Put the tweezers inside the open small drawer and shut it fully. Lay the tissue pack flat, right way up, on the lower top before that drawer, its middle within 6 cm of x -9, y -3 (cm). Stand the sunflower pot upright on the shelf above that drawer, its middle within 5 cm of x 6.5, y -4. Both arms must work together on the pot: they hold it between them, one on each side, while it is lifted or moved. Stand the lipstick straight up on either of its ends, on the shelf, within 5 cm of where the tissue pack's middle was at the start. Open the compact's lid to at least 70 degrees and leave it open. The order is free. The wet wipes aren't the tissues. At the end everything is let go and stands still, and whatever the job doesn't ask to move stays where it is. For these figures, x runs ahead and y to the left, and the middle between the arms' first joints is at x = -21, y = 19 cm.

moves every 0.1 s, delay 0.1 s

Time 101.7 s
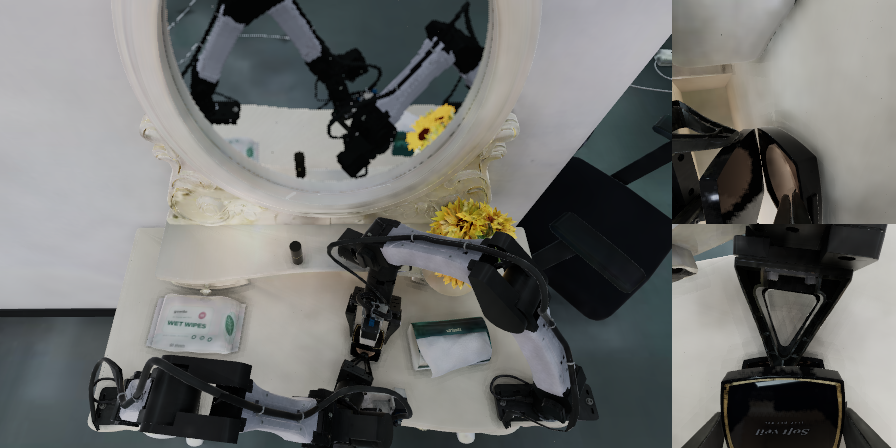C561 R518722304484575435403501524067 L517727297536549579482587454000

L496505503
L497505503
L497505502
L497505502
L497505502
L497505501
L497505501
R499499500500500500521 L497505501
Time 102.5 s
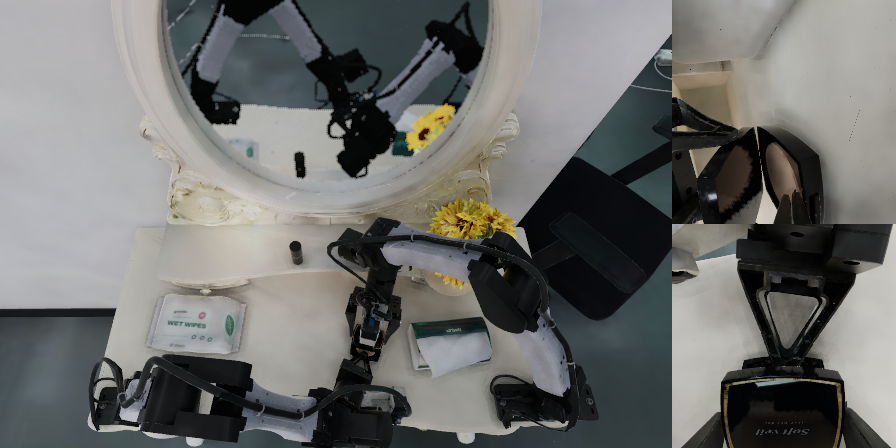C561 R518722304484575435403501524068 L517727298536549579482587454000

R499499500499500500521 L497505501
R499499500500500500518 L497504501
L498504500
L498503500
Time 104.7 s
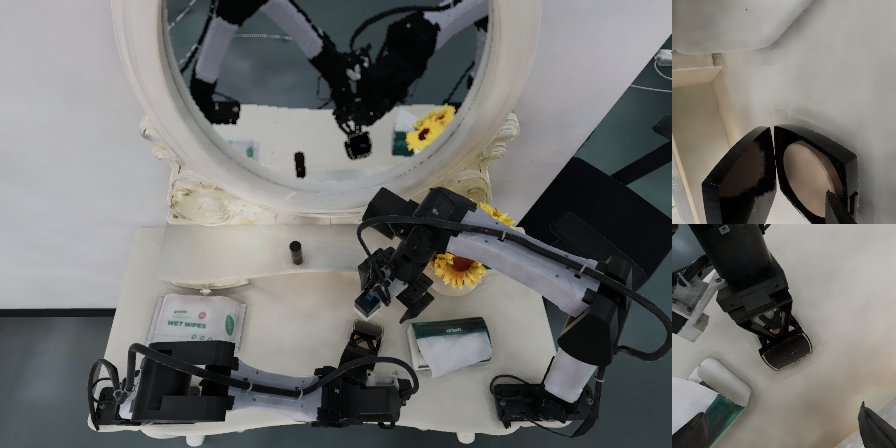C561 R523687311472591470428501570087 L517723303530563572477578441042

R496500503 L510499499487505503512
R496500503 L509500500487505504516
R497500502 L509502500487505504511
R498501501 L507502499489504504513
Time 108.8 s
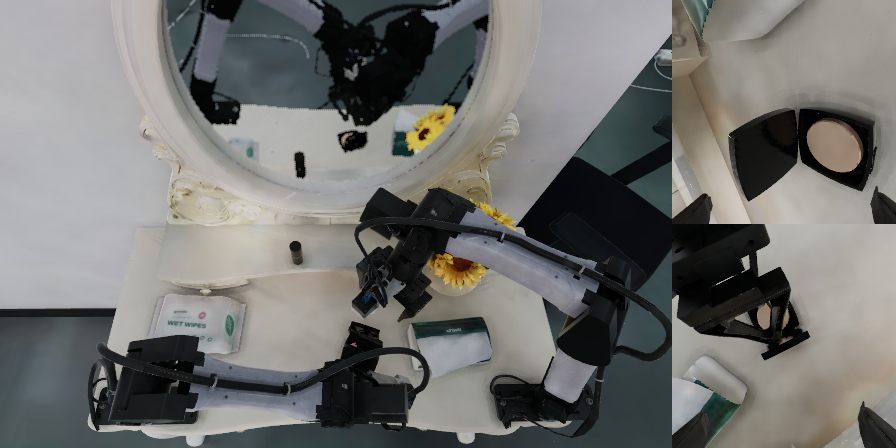C561 R522687312473592473428499570087 L514709295524576560472564429091

L504492501
L502499501
hold
hold
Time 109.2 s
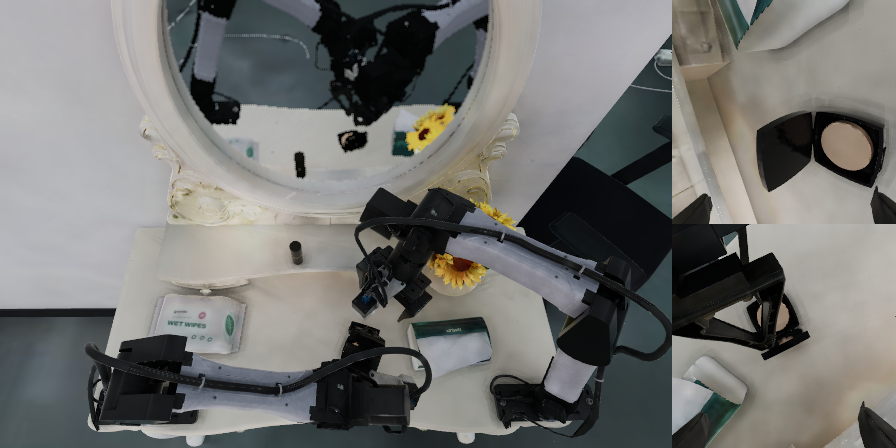C561 R522687312473592473428499570087 L515707295526575561474566429091

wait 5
L500502500
hold
hold
L500502500
L500502500
hold
L500502500
hold
L499503500498494496500
L499504499495488491500
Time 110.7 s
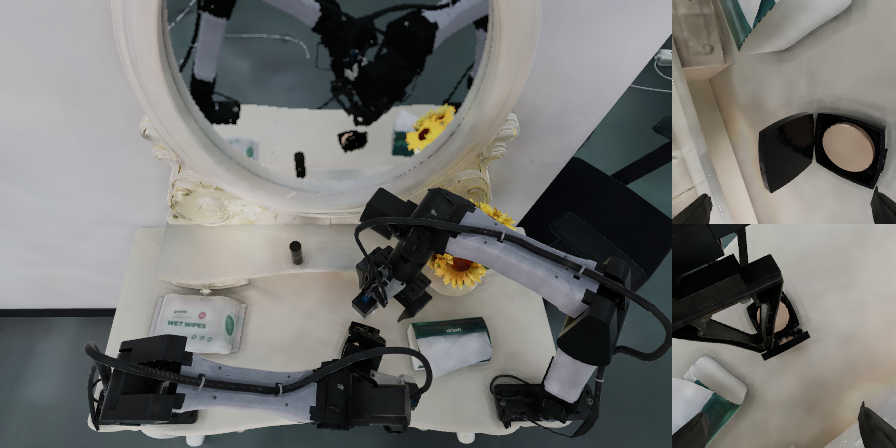C561 R522687312472592473428499570087 L515707295526575561476566429091

L498506498492479485500
L497508498490473480500
L496512497487467476500
L494516496486463474500
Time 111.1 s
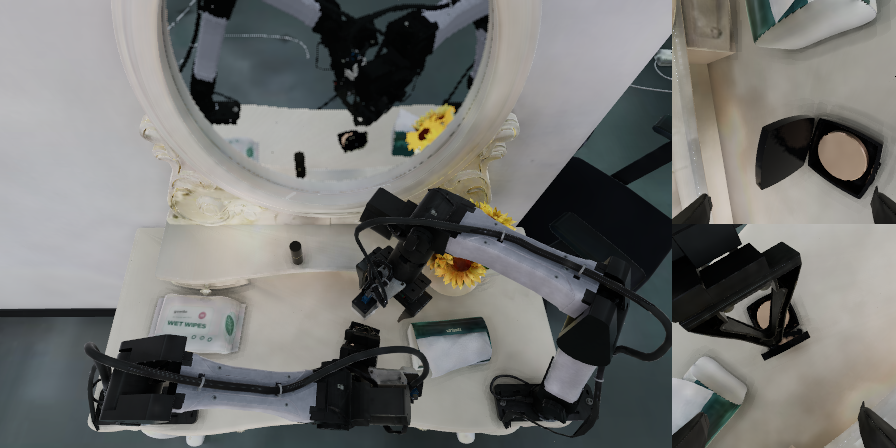C561 R522687312472592473428499570087 L515707295526575561502563422091

L493520495484460473500
L491523495483458472500
L490526495483457472500
L489528496483456472500
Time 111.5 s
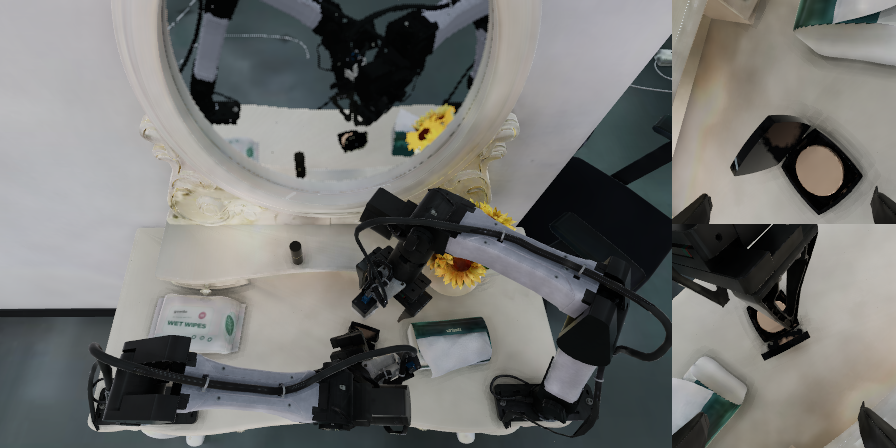C561 R522687312472592473428499570087 L515709294525576560548544424091

L487532497483456474500
L486534499483456475500
L486534501485460479500
L486534502487464482500
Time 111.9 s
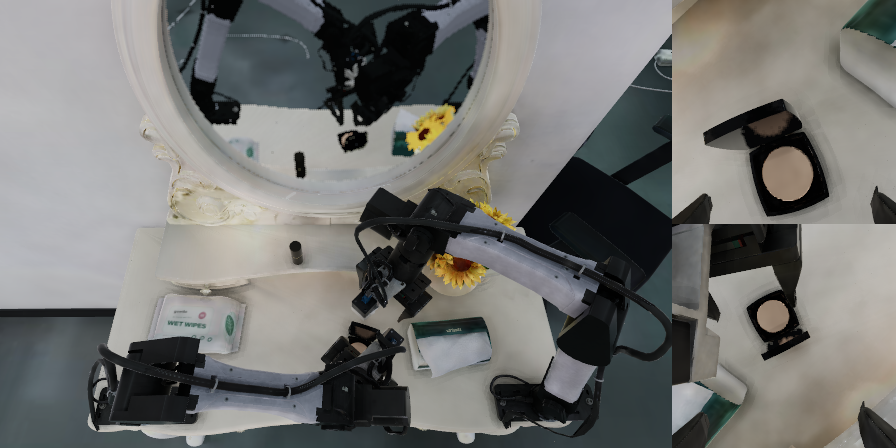C561 R522687312472592473428499570087 L515714293524578557583514446091

L485532504490472488500
L484530506492479494500
L484533509495485499500
L485537511496490502500
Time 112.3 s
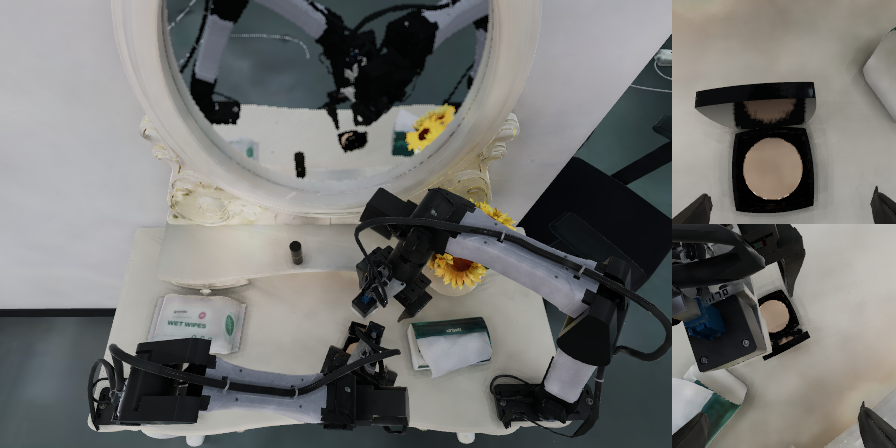C561 R522687312472592473428499570087 L516720293523580556594497465091

L484537510498493504500
L483533509498495505500
L486524507499496504500
L488519505499497503500
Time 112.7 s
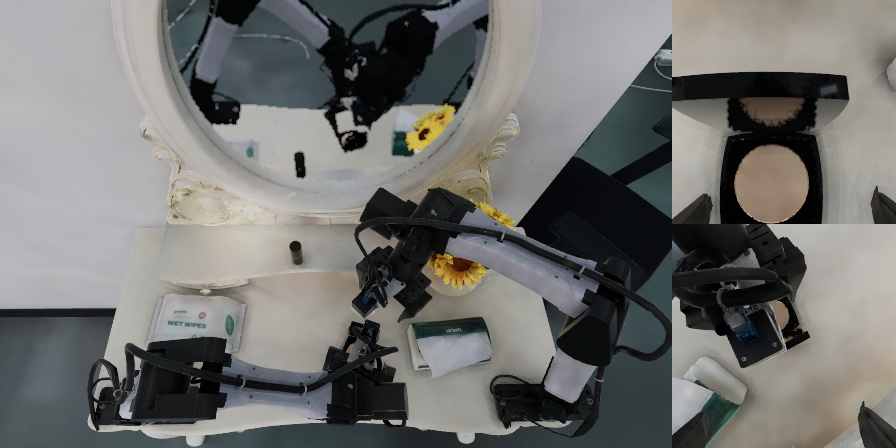C561 R522687312472592473428499570087 L515725295522580556595497468091

L487516505499497503500
L485516505499497504500
L484516505499497505500
L485515505499497505500
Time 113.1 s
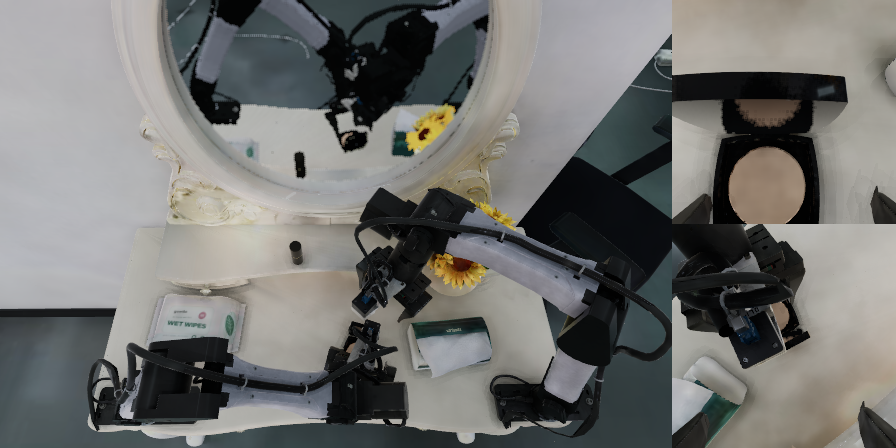C561 R522687312472592473428499570087 L516725295523580556594495468091

L485515505499497505500
L487513504499498504500
L491509501499499503500
L496504500
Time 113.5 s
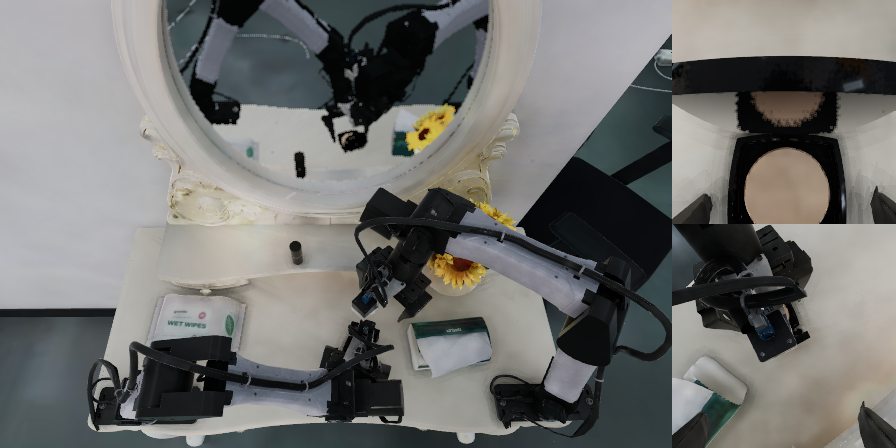C561 R522687312472592473428499570087 L512729296519581555595499470091

hold
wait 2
L499500500501500500495
L499500500501500500495
L499500500500500500492
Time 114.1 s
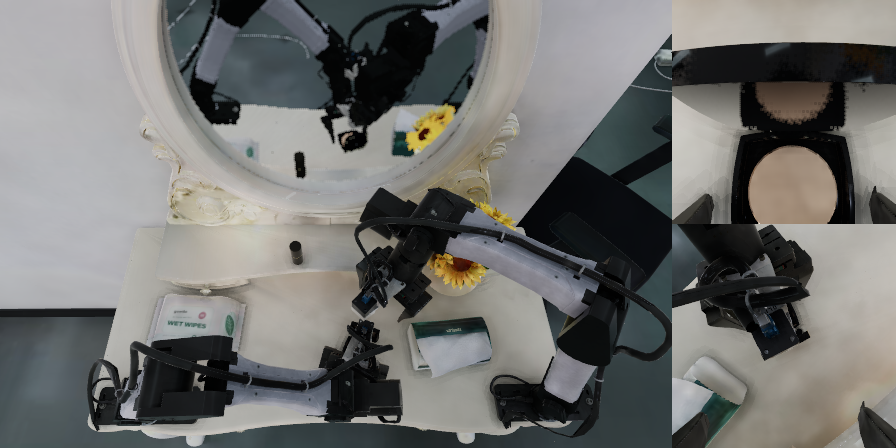C561 R522687312472592473428499570087 L512729296518581555595499470085

L501499500501500500492
L501499500501500500492
L501499501501500500492
L501498500501500500492
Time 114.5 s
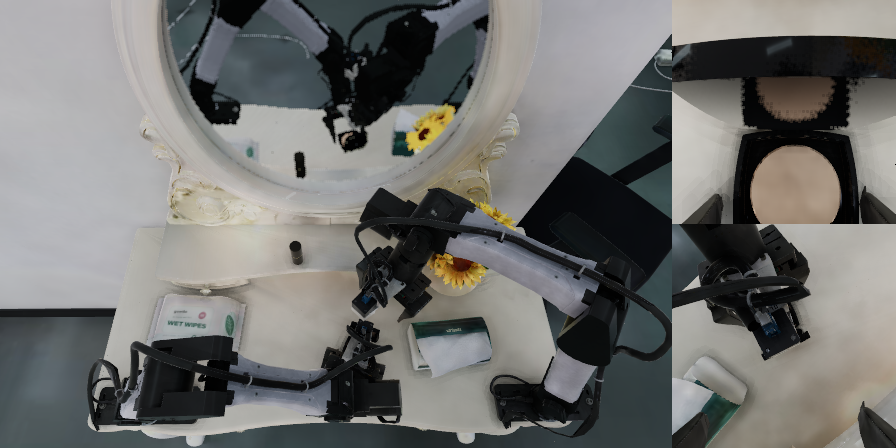C561 R522687312472592473428499570087 L512730296518581555595499470074

L501498500500500500492
L501498501501500500492
L502498500501500499492
L501498500500500499495
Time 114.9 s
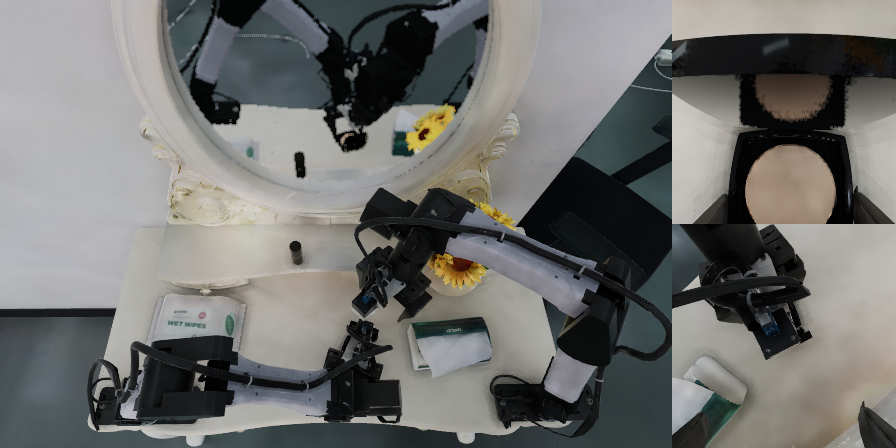C561 R522687312473592473428499570087 L512730296518581555595499470068

L501498501500500500495
L502500504501498500506
L504501507501496500500
L507500510501495499500
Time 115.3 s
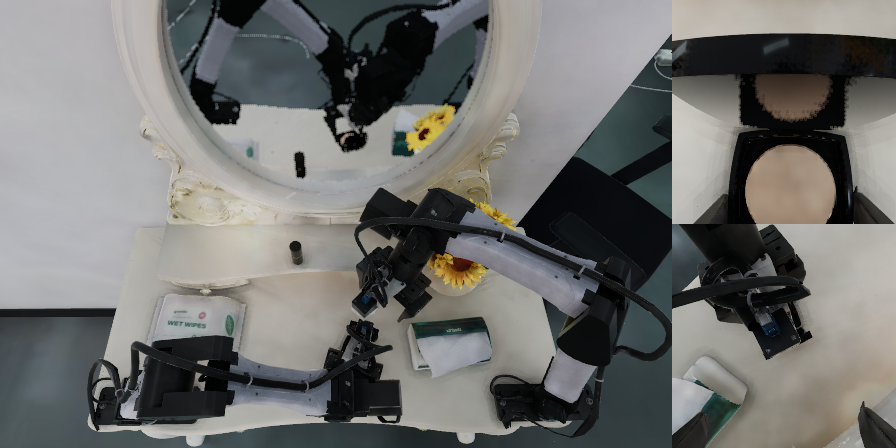C561 R522687312473592473428499570087 L513729296517581556596500471068

L507501512500494499500
L507501512499494499500
L506501512499495499500
L506501509499496500500
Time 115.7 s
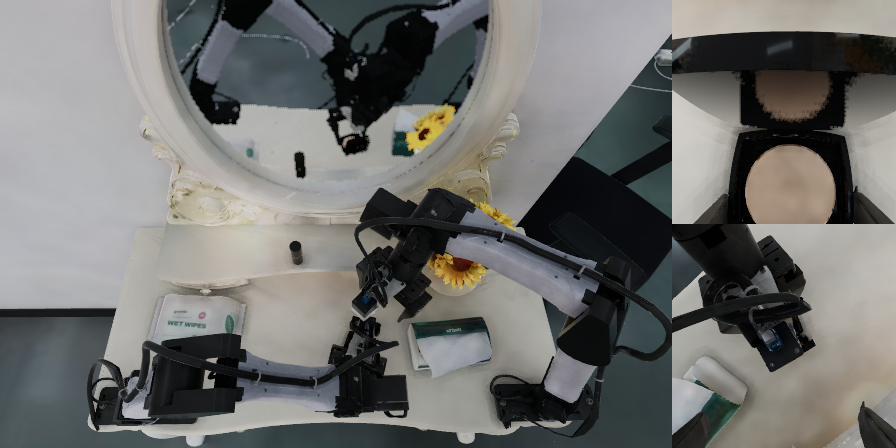C561 R522687312473592473428499570087 L514730299515580558597499476068

L505501507499497500500
L505500504
L504499501
L503499500
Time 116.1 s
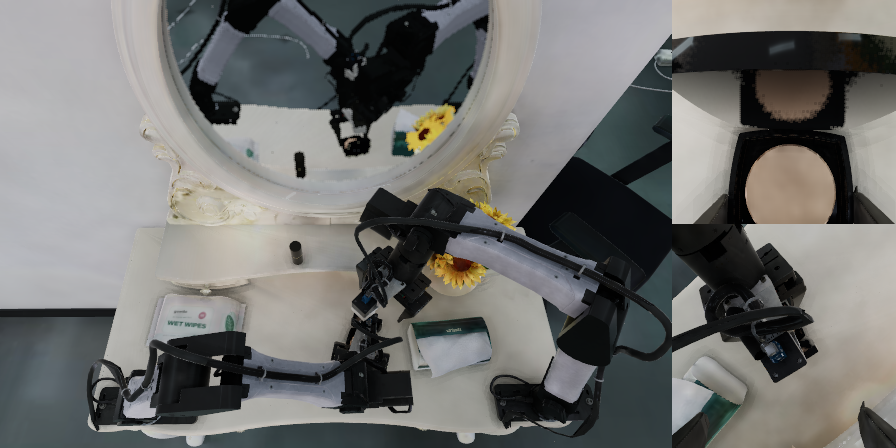C561 R522687312473592473428499570087 L515729300513580558598500478068

L503499500
L503499501
L503499501
L503499501
L503499500
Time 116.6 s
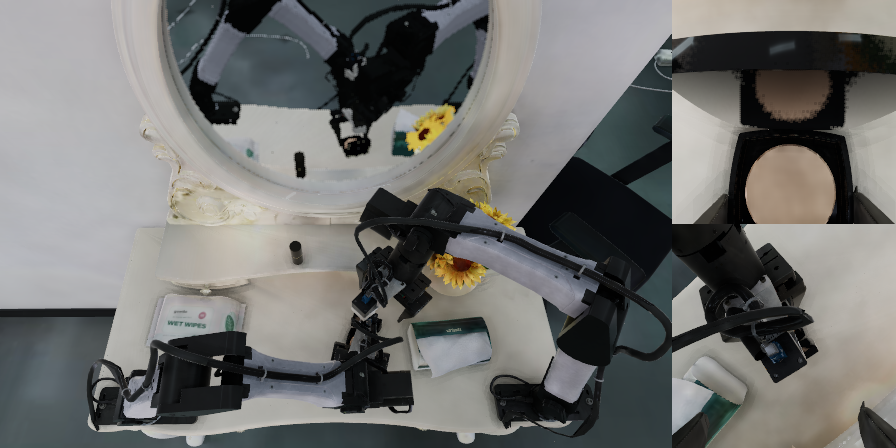C561 R522687312473592473428499570087 L515729300513581558598500478068

L503499500
L502499500
L502499500
hold
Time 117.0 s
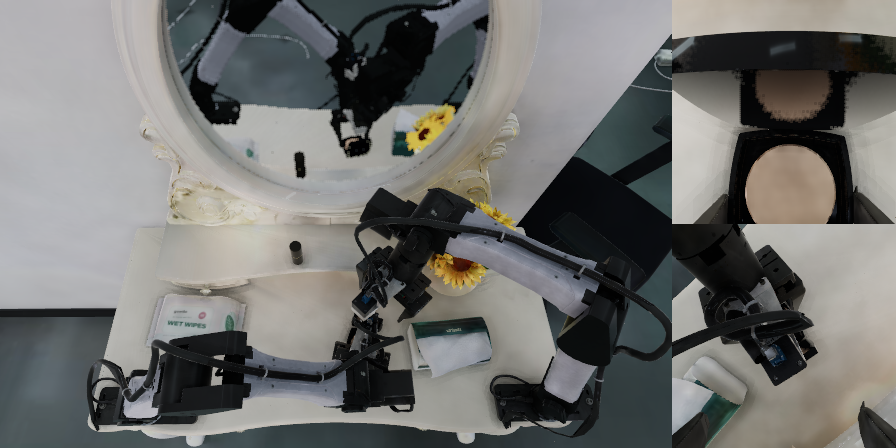C561 R522687312473592473428499570087 L515729301513581557598500479068

hold
hold
hold
L500499500500500499524
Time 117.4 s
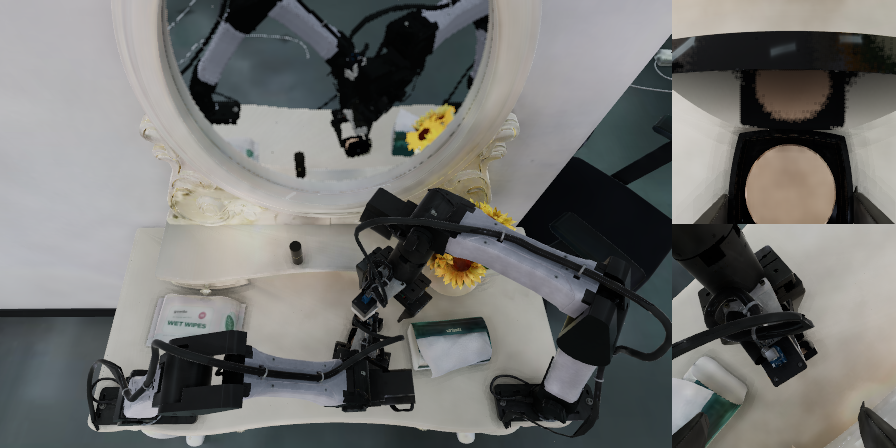C561 R522687312473592473428499570087 L515729300513581557598500479068

L500499500500500499524
L499500500500500500513
hold
hold
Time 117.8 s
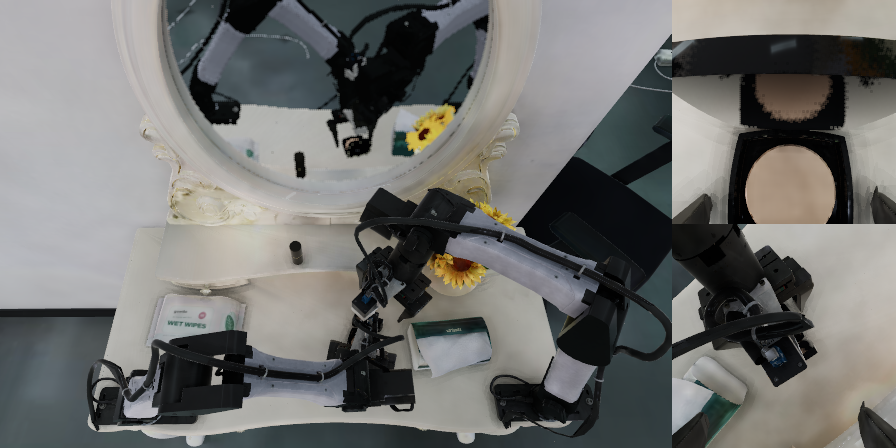C561 R522687312473592473428499570087 L515729300513581557598499479091

hold
L500492495500500498500
L500485489500499497500
L497479482500498497500
L497472477500498496500
L497465469500500494500
L496461465500502494500
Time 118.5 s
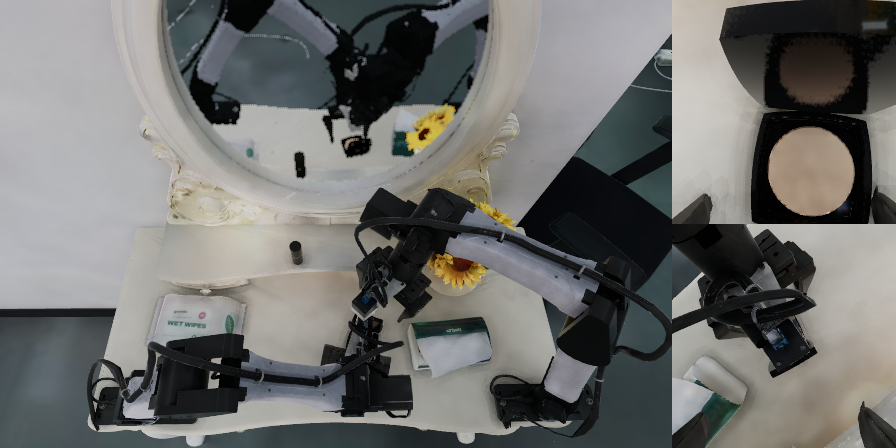C561 R522687312473592473428499570087 L511727296509582557598503481091

L497466470501502495500
L497474477501502496500
L500483487501501496500
L502485493501501496500
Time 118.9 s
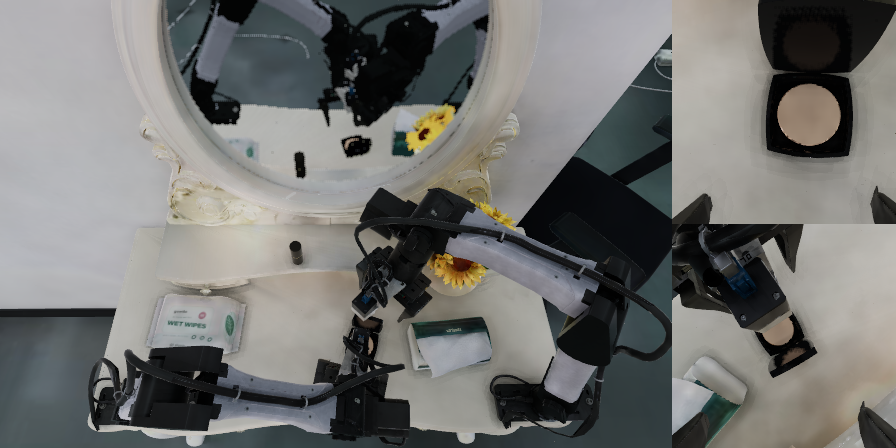C561 R522687312473592473428499570087 L509721289510582556598502479091

L503486495501501496500
L503487495501501496500
L503487495501501496500
L502487495501501497500
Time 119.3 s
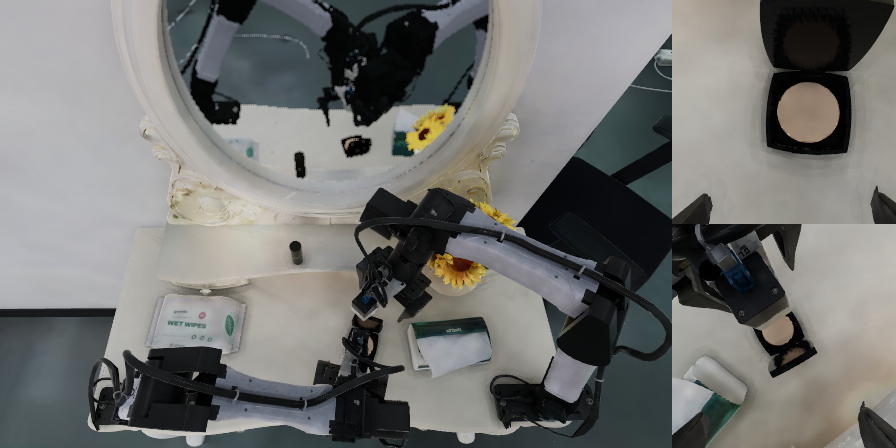C561 R522687312473592473428499570087 L509720289511582556598501480091

L502489496501501497500
L501493498
L501497499
hold
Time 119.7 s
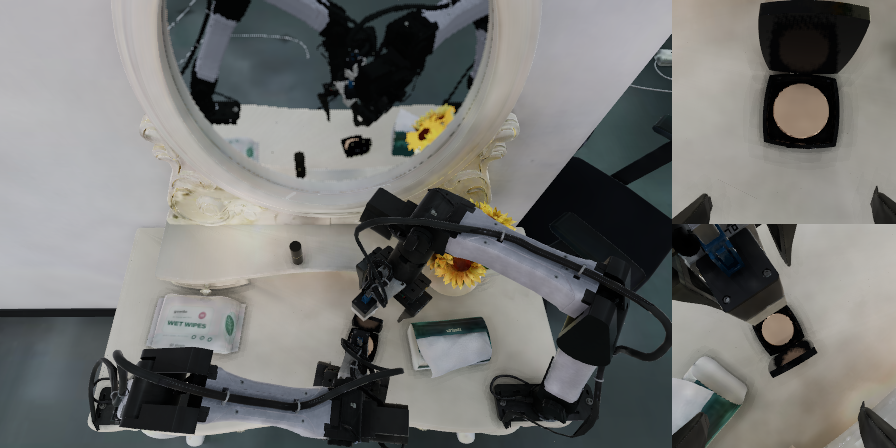C561 R522687312473592473428499570087 L510717288513581556598499479091

hold
hold
hold
hold
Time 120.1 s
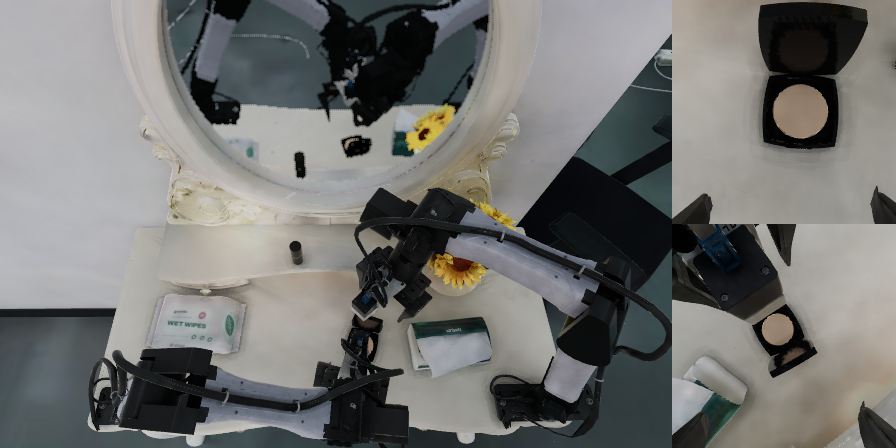C561 R522687312473592473428499570087 L510717287513581557598499479091

hold
hold
hold
hold
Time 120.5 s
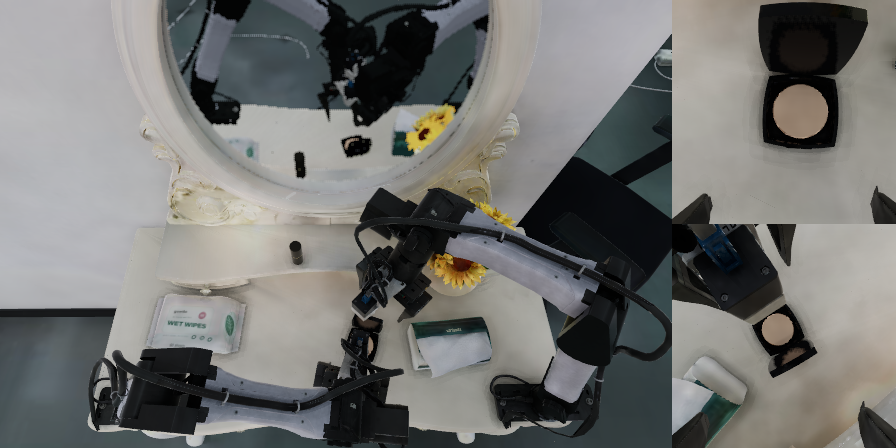C561 R522687312473592473428499570087 L510717287513581557598499479091

hold
hold
hold
hold
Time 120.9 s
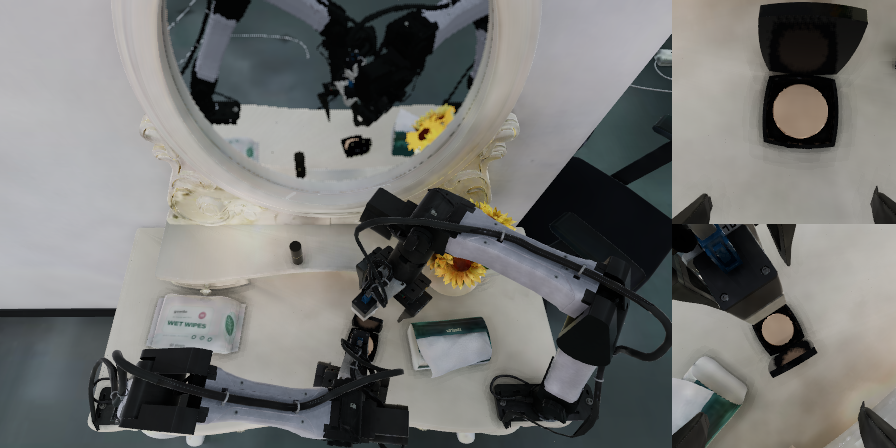C561 R522687312473592473428499570087 L510717287513581557598499479091

done
